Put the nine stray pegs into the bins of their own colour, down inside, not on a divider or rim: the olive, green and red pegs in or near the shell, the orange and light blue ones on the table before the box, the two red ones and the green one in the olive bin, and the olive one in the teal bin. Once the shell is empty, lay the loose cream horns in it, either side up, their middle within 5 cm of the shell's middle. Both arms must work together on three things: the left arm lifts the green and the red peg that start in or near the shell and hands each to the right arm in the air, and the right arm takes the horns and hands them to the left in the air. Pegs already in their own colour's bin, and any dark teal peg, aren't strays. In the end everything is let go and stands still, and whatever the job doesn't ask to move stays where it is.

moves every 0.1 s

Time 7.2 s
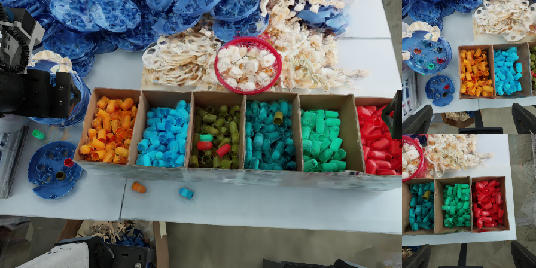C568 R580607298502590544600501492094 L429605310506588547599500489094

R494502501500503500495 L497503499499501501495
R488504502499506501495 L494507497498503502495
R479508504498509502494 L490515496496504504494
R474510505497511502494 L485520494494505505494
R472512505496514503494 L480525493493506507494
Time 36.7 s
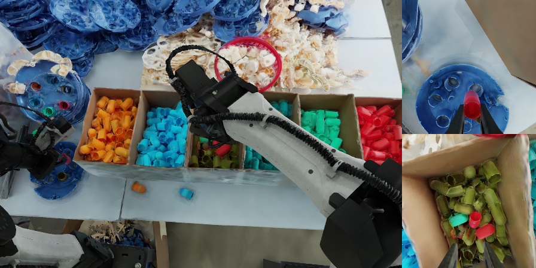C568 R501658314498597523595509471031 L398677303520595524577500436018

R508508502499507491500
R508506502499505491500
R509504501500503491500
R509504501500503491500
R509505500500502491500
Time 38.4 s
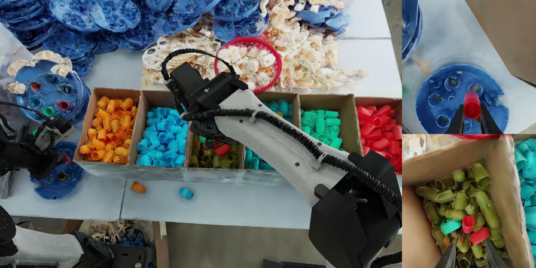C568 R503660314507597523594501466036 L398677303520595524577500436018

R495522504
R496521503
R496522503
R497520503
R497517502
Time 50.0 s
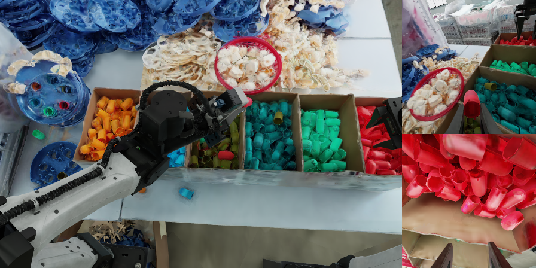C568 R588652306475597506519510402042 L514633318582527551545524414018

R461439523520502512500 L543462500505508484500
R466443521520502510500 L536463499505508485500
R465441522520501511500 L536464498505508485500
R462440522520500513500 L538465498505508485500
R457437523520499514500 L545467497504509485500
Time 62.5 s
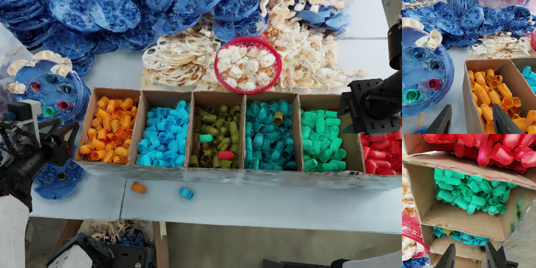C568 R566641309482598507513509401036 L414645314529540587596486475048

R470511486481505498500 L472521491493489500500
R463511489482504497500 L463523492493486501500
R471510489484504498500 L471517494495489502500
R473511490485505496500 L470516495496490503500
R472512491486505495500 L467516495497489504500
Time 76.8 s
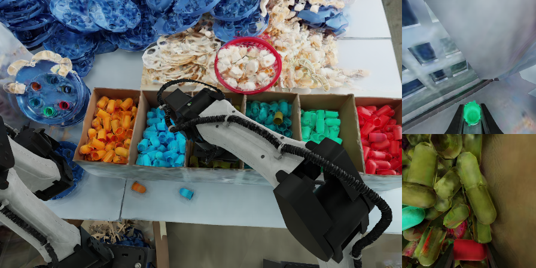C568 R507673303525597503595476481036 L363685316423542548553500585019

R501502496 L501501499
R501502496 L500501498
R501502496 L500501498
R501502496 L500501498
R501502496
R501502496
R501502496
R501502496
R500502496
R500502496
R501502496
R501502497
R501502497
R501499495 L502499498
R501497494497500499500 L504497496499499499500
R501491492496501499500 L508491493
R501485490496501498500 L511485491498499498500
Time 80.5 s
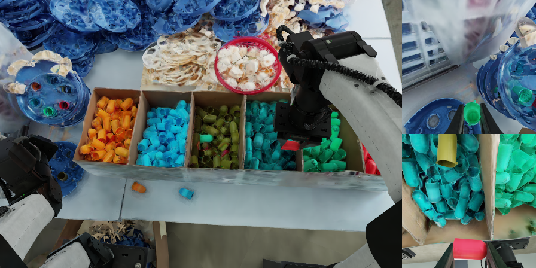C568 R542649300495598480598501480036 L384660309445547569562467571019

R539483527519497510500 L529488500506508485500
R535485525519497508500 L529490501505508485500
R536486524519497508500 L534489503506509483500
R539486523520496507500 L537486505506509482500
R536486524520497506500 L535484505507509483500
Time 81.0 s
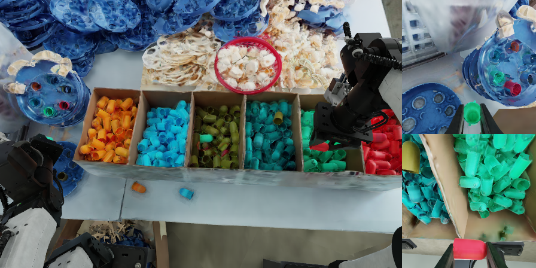C568 R557648299481597483596515477036 L393657308457550575560454565019

R539487523520497505500 L537479506507509482500
R540488523521496505500 L539475508508509480500
R538489522520497503500 L537474509508509482500
R541490521520497502500 L538473508507509481500
R543490520520497502500 L540474507506509480500
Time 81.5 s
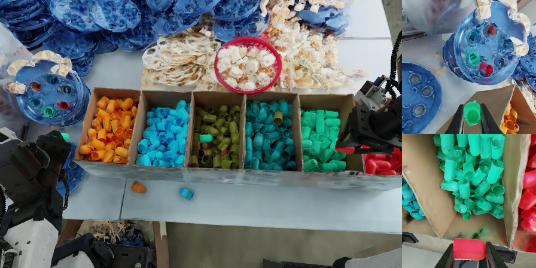C568 R570648298468594490593529476036 L405653309473553581555440557019

R542491520520497501500 L538474507506509481500
R546497518519498500500 L538472507506509481500
R546502518518497500500 L539472507506509481500
R547506517517497499500 L539471507506509481500
R545518518515499498500 L543469507506510480500
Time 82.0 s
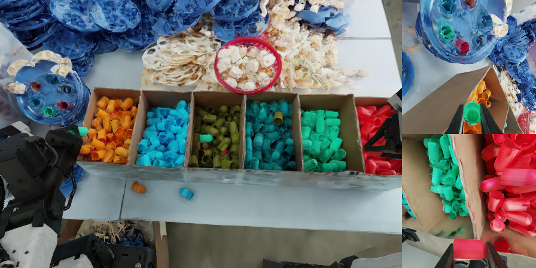C568 R584649296459591501588540476036 L418649311491554584548428551019

R541528519515500497500 L546468507505510478500
R533525521513500496500 L539470506504509481500
R527520521512500495500 L540470505503509480500
R522514521511499494500 L543470505501509479500
R518510518509499494500 L540472504501509482500
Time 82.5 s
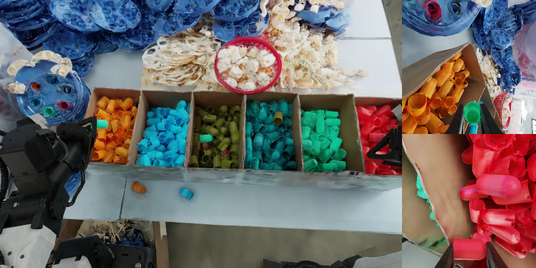C568 R589657295454589504586546476036 L432643313511553584537419546018

R519507518509500493517 L542473504500509481500
R518506518508500492517 L543475503498509479500
R519505518507500492510 L540477502498509481500
R516492518509498493494 L542475502497509481500
R513481516510497495495 L545474502496510480500
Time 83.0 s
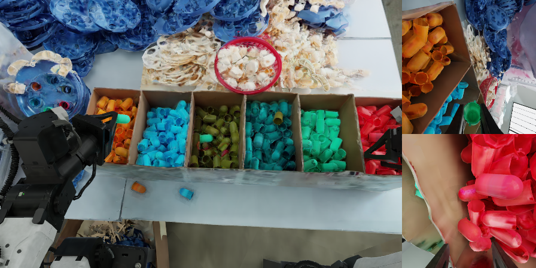C568 R588658295453588505585547477048 L445640314528553580526415547018

R512478516511497495494 L541474502496510482500
R507465518514496496495 L540475501495509483500
R502455521517496496500 L540476500494509483500
R498446523519496495500 L544476499493511483500
R488445524520495496500 L544477499492511483500
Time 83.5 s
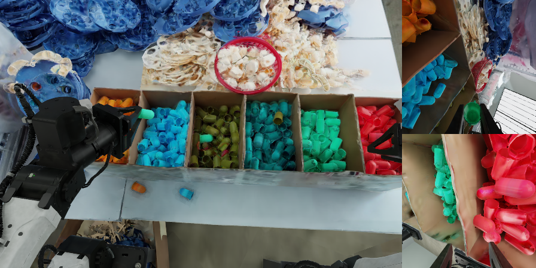C568 R586650297449585510584552483043 L459637316545554571517416552018

R479448523520494497500 L544477499492511484500
R471453523520492498500 L545477498492511484500
R480462521517494497500 L534479497494508487500
R479464521516495498500 L534478497494508487500
R476464522516495500500 L537477498493509487500
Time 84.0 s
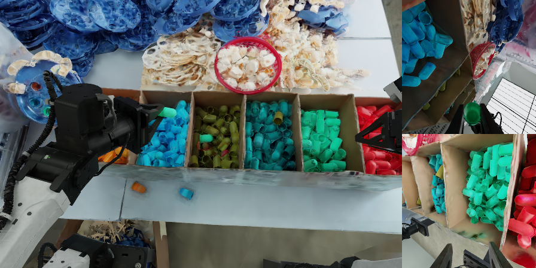C568 R574641300443581514581558496043 L472636316557555561513421560018

R469460523517493501500 L544476498491511486500
R478463521516495500500 L536478498494510488500
R477461521516495501500 L536478496493510489500
R474461521515495502500 L539478496492510489500
R467458522515493503500 L547477497491512488500
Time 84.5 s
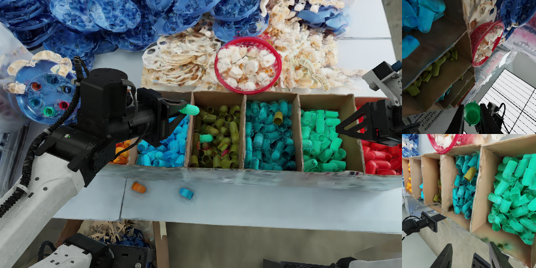C568 R561634303435575513576565508043 L485635316568555549513426566018

R475463520514495502500 L536479495492510489500
R474464520513495503500 L536481495491510490500
R471466521511494504500 L540480494490510490500
R463465523511492505500 L549480494489513490500
R473472522510494504500 L538483493491510491500
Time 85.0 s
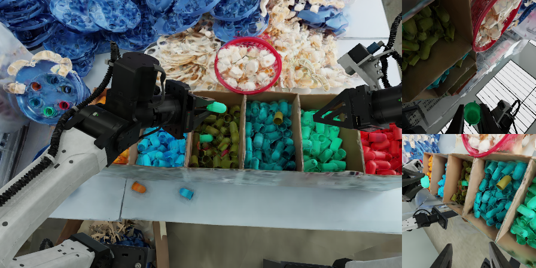C568 R547625306428569509569570520043 L499633317576555535515433572018

R475479522508495505500 L535484493490510492500
R476482522507496504500 L534484493491509493500
R473481523507494504500 L537483494491510493500
R474480523508495503500 L534485492491509493500
R483482521508497502500 L524486491492507494500
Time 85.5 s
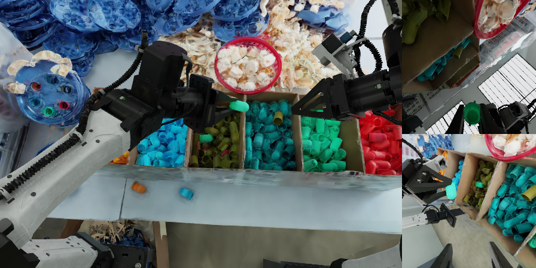C568 R537623308423564502562574524043 L510633317580554524518438576018

R486486519508498501500 L521486492493506495500
R488489518509498501500 L519485493495506496500
R488491518509498501500 L519485494495506496500
R489491519509498500500 L517487493495506496500
R490492521510498500500 L516489493495506496500
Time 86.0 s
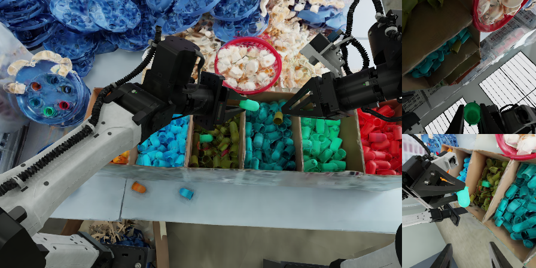C568 R533623308422562498560576524043 L515633317582554521520440577018

R491492522510498500500 L516489493495506496500
R491491522511498500500 L517488493495506496500
R492490522512499500500 L514487493496505496500
R494489522513499500500 L511486493496504496500
R497489522513500500500 L508487493496504497500
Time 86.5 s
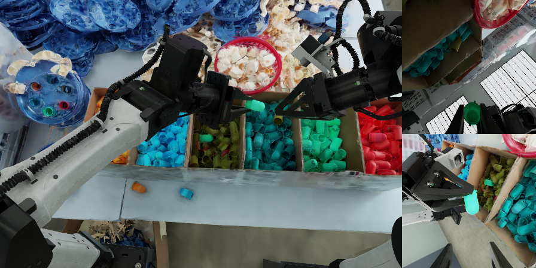C568 R530624308421561495559577524043 L518633317582554518521441578018

R498489523513500499500 L508487493497504497500
R498489523513500499500 L508487493497504497500
R498489523513500499500 L507488492497504497500
R499491520512500499500 L506490494497503497500
R500495516509500499500 L503494495497502498500
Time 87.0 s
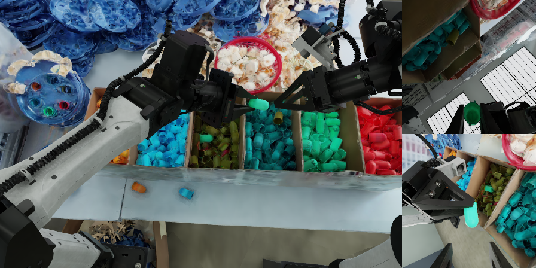C568 R530621311421562499559575529043 L519630316584552515522442578018

R500498511506500500500 L502498497
R500499507504500500500
R500500503
hold
hold
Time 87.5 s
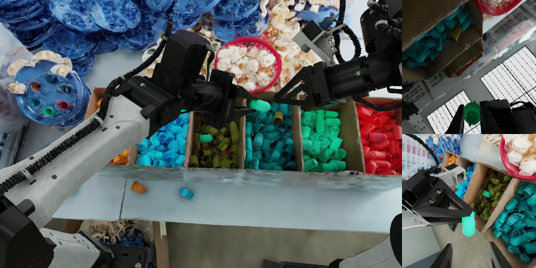C568 R530621314421562502559574532043 L520630315584552513522443579018

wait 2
R498501500
R496502501500501500500
R493505502
R491508501
R491510499
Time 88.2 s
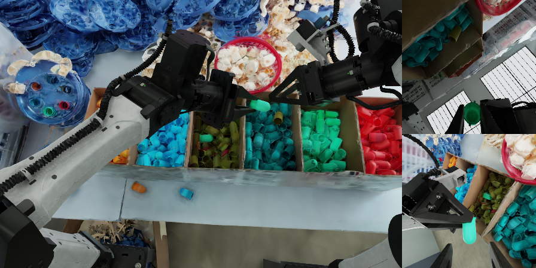C568 R527622315421562502559574533043 L520630315584552514522443579018

R492509498
R493506498
R493505497
R495503497
R496501496
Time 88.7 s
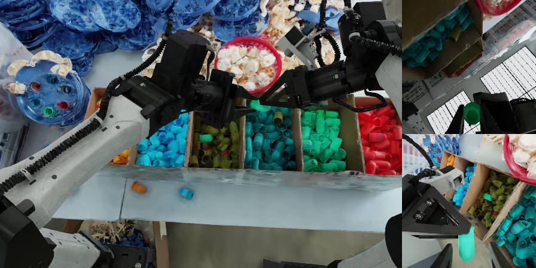C568 R524626315421562501559575531043 L520630315584552514522443579018

R496500496
R497501494
R497500493
R498497493
R499495493503500499500
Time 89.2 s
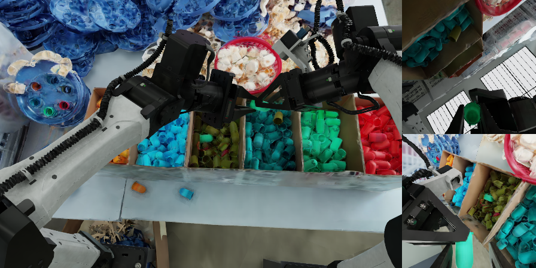C568 R522628315421561501559575530043 L520630315584552514522443579018

R500495494503499499495
R501495494503500499495
R501495495503500499494
R501495495503500499494
R501496495502500499494
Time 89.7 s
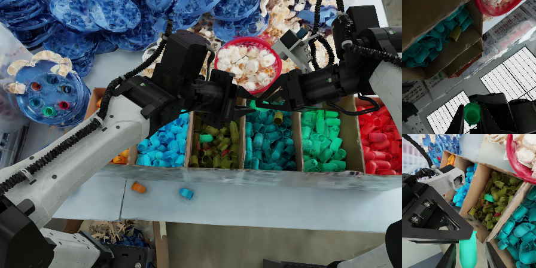C568 R522628315421561501559575531034 L520630315584552514522443579018

R501498496501500499494
R501501498500500499494
R501503499500500499494
R501502500500500499494
R501501500500500499494
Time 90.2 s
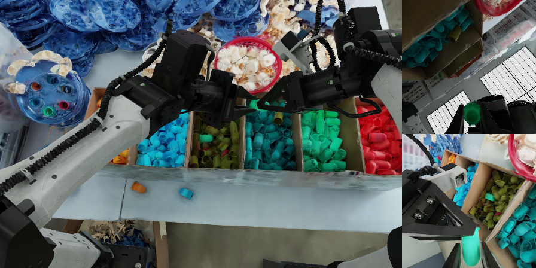C568 R522627313421561502558575532023 L520630315584552514522443579018

R501500501500500499494
R501500501500500499494
R501500501500500499494
R501500501500500499494
R501500501500500500495
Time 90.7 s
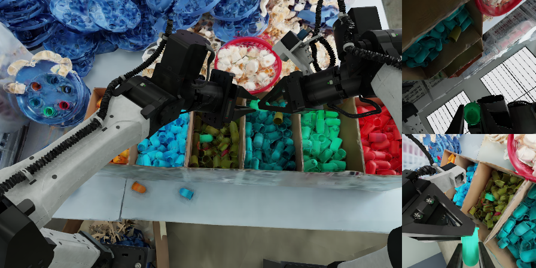C568 R522627313421562502559574532018 L520630315584552514522443579018

R501500501500500500495
R501500501500500499507
hold
hold
hold
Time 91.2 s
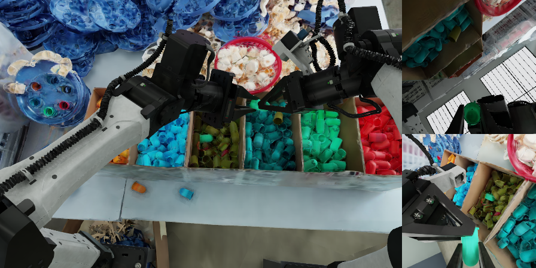C568 R522627314421562502559574532018 L520630316584552514522443579018

hold
hold
hold
hold
L499501499
L499501499499500501517
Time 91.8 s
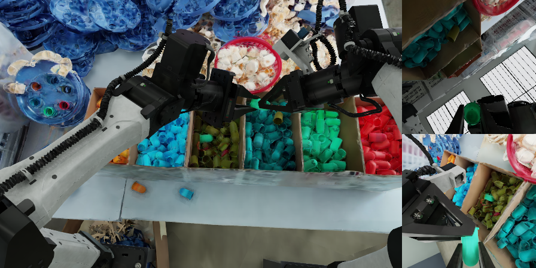C568 R522627314422562502560573533018 L520629316585551514522442579022

L499501499499500501517
L499502499499500501510
L499503498
L499503498
L499503499
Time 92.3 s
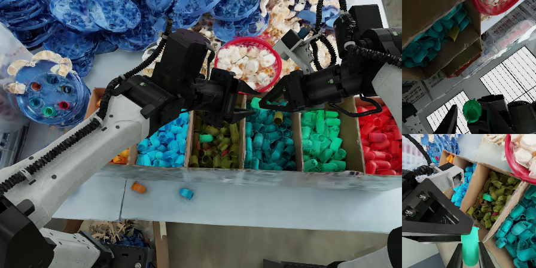C568 R523627314422563503560573533018 L520629316585551514522443579034

R501498498 L496502498
R503497496499499502500 L494500497499501501500
R509492493498498502500 L488496495
R515487491497498501500 L481492493500502500500
R527486492501498496500 L472487492501502500513
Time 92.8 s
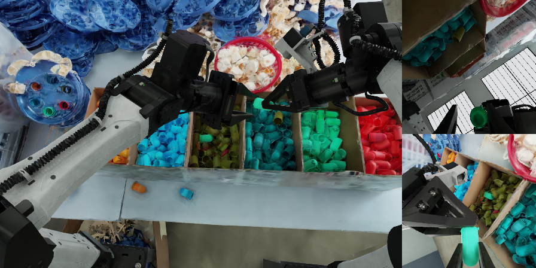C568 R524624313423563501560572536018 L518630315584553512523445580038

R537487494505498491500 L463484492501501501512
R545497491507497486500 L455487490504499503506
R547508486507495482500 L453491488506498506500
R540513484505495484500 L458497487506498506500
R539517483507493483500 L456507487505497509500
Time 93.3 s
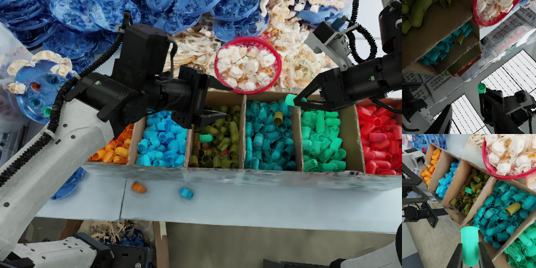C568 R540624313433574507568557545018 L504624313581555518523441578047

R538521481508492482500 L453516489505495512500
R533521480507493484500 L456517492505495512500
R532525484508491483500 L454517491505494513500
R532529490509489482500 L452518491506494514500
R529528494508490483500 L456518491505494513500
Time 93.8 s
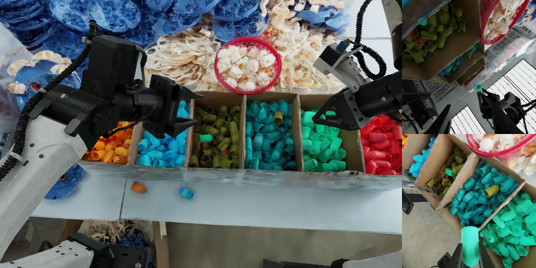C568 R549632308445584506571543555018 L491626311574562525525440576047

R529531495507489483500 L455518490504494514500
R529534495507488482500 L453519490504494515500
R526531494505490484500 L456518491503495515500
R524534495504490484500 L454519489502495516500
R523537496503489484500 L453518489502495516500
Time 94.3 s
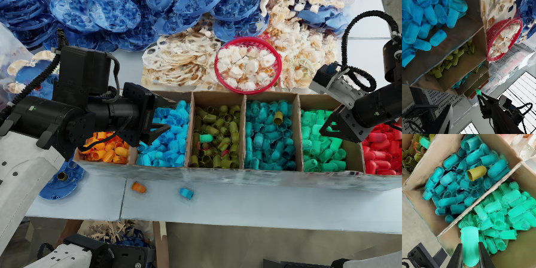C568 R558646306461592502568527568018 L475629310562571534528440575047

R520535495501491486500 L456518488501495515500
R515536495499491487500 L454518487500496516500
R511539496497492489500 L452519486499496517500
R508537495496493491500 L457518487499497515500
R504534494494494494500 L456517486498497516500
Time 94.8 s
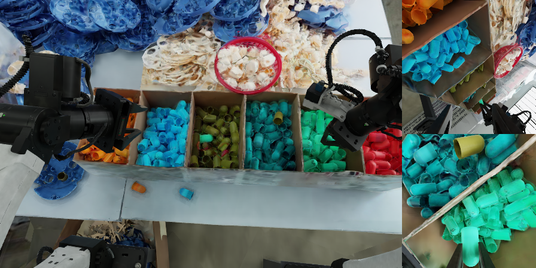C568 R562657305473596498563520575018 L460632308548579539532443576047

R502529493494496495500 L454518485497498516500
R501524492495497496500 L459516486497498514500
R501519491495498497515 L457516486496498515500
R501514492496499498515 L456516485496499515500
R501512492496500498509 L460514486496499514500
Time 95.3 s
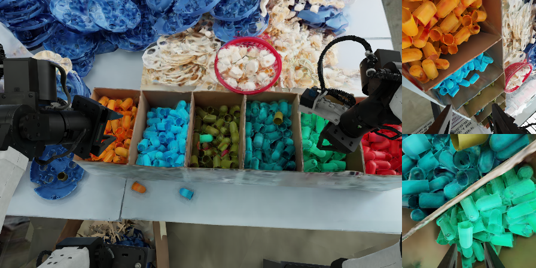C568 R562661305475597495561520577032 L446636306535586538536450579047

R500503489495499498500 L459515486495499514500
R498493486495498499500 L457517486493500514500
R498490486495498499500 L461516487493499512500
R489479490498496499500 L463518487492500511500
R481468497502495499500 L464517488492501510500
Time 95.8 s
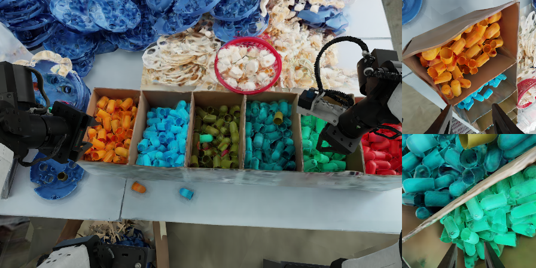C568 R560659304476597493559520578032 L432640304524591534539459582047

R475461501506494499500 L462517488492500510500
R469464500506493500500 L462518487491500510500
R464469498506494501500 L465518486491501509500
R459475498505494502500 L465518486491501509500
R469480497503497502500 L473515487492501507500
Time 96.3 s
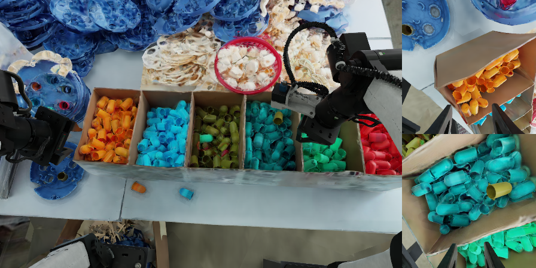C568 R546652307477597497546513588032 L420646303515595528540468586047

R469481500503496503500 L473516486491501506500
R466481503504495504500 L472518486491501506500
R458483503504492505500 L468521485490500506500
R465488501502494505500 L475516486491500505500
R465493503499494506500 L475517487492501505500
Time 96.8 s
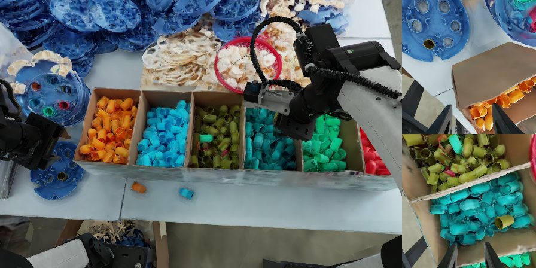C568 R533647309476597500534508594032 L411651301512597520541477589047

R462498505498494507500 L473519487492501505500
R454500506497491507500 L468523487491500505500
R463500502497493507500 L475519488492500504500
R464501503497493507500 L476521489492500504500
R463503503497492507500 L475522489493500503500
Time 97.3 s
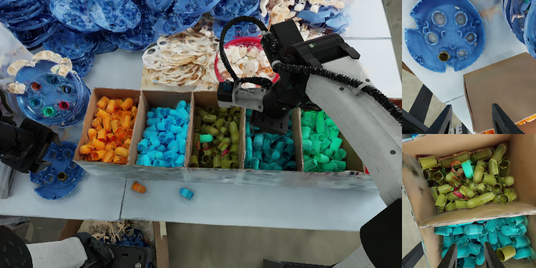C568 R519648311472596496522511597032 L403658299510599512540485590047

R454505505496489508500 L472527487491499503500
R463504502496491507500 L477521487493500503500
R466506501496491507500 L481521488493500503500
R470507501496492506500 L484520488494500502500
R468508502496492506500 L486523487493499501500
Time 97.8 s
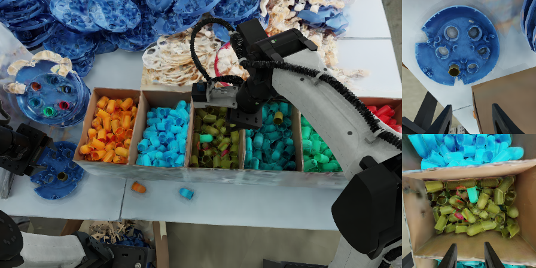C568 R506652314468594490509513599032 L396665298509599507539490592047

R469509500495492505500 L487522486493499501500
R477506498495494505500 L491518486493499501500
R483504498495496504500 L494517485493499500500
R488505496495497503500 L497516484493500499500
R489506495495497503500 L498516483493500499500
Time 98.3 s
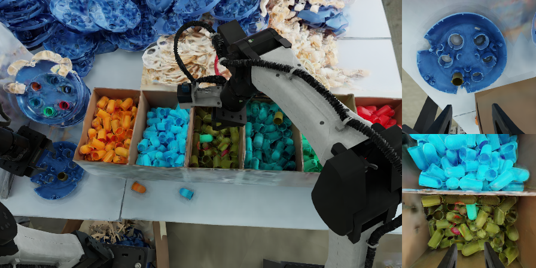C568 R499655315466593487502515599032 L393669298509600505538492592047

R490507494495498502500 L499515483493500499500
R490506495495498502500 L500515482493500499500
R490506496495498503500 L501516481492499499500
R489506497495498503500 L501516481492499499500
R491505496496498503500 L502515481492499499500
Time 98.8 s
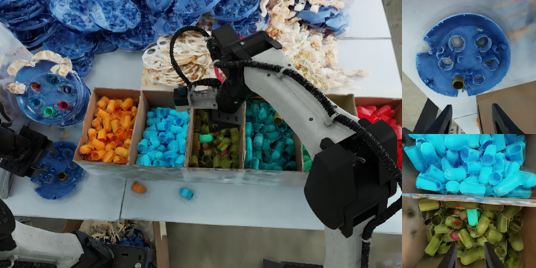C568 R497658315467593484500517599032 L393671298509600503538494592047

R492502496496499502500 L502513481493499499500
R494500495496499502500 L502512481493499499500
R494499496497500502500 L502511482493499499500
R496500495496500502500 L502510482493499499500
R496500494496500502500 L502510482493499499500
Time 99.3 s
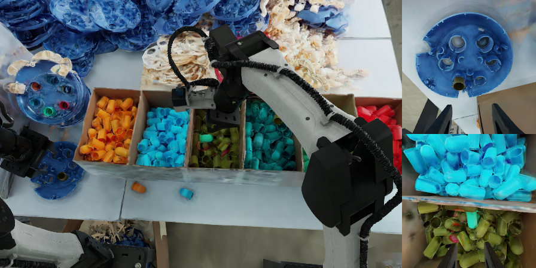C568 R496659316466593484499517599032 L393672297509600502538494592047

R497500495496500502500 L502510482494499499500
R498500495497500501500 L502508484495499499500
R499500496 L501505489496500499500
R500499497 L500502496
hold
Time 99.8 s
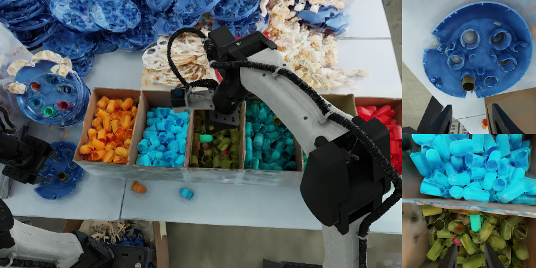C568 R495659314465592481498520598032 L393675293510599497537499593047

hold
hold
hold
hold
hold
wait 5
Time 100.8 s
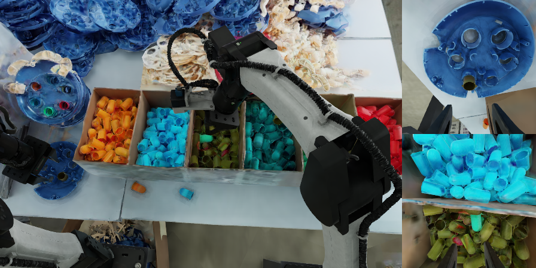C568 R495659314465592481498520598032 L393675293510599497538499593047

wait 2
R497505502501499500500
R493510503501497501500
R488517503502496501500
R484524503502495501500
R485530505502495501500 L499503502502500501500
R488534506503496501500 L498507503
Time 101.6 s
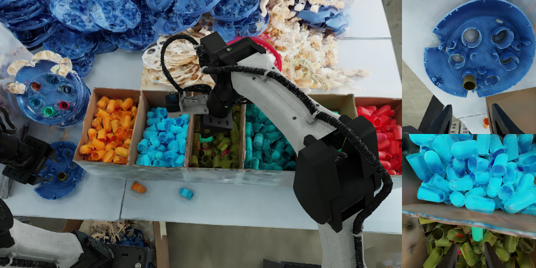C568 R492663313466592479495520598032 L393675293510599497538499593047

R493534505502497501500 L498514502
R496533504 L499520501
R497528505 L501524499
R497523504 L502524498
R497518505 L500517500
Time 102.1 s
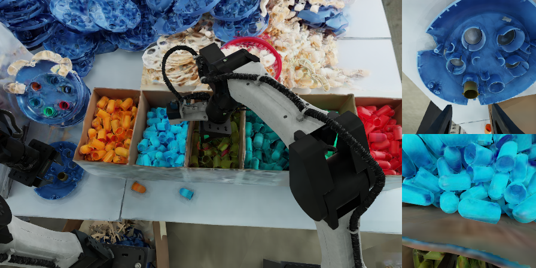C568 R492670313466592479494521598032 L394680292511599496538500593047

R497517504 L499515501
R497517504501499501500 L499514501
R498517503 L500514500
R498517503 L501514499
R498517502 L501514500
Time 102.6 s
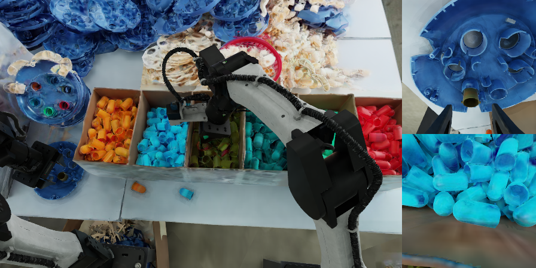C568 R491672314466592479494520598032 L394683292510599497538499593047

R498518502 L501513499
R498519502 L501513499500500500500
R498518502 L501511499
R499518501500499500500 L502510499
R499516501 L501508499
